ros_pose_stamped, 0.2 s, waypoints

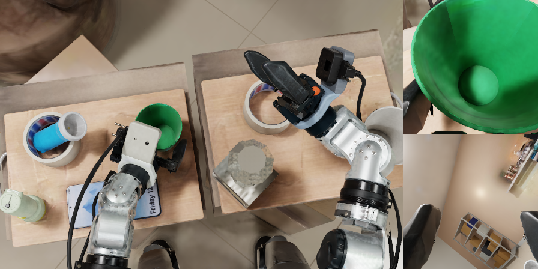R 393 -84 279, 63 62 46, 54 8 -84, 75. L 375 69 43, 74 -40 -54, -47 -88 0, 75. Camera 150 31 920, 24 -4 -97, -15 -99 0
right_pose: {position: {x: 0.3927, y: -0.0842, z: 0.2788}, orientation: {x: -0.504, y: 0.118, z: -0.456, w: 0.724}}
right_gripper: {position: 0.0746}
left_pose: {position: {x: 0.3752, y: 0.0691, z: 0.0429}, orientation: {x: 0.852, y: -0.212, z: 0.464, w: 0.118}}
left_gripper: {position: 0.0749}

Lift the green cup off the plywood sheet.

right_pose: {position: {x: 0.3927, y: -0.0842, z: 0.2788}, orientation: {x: -0.503, y: 0.117, z: -0.457, w: 0.724}}
right_gripper: {position: 0.0756}
left_pose: {position: {x: 0.3754, y: 0.0683, z: 0.0440}, orientation: {x: 0.851, y: -0.215, z: 0.465, w: 0.119}}
left_gripper: {position: 0.0351}
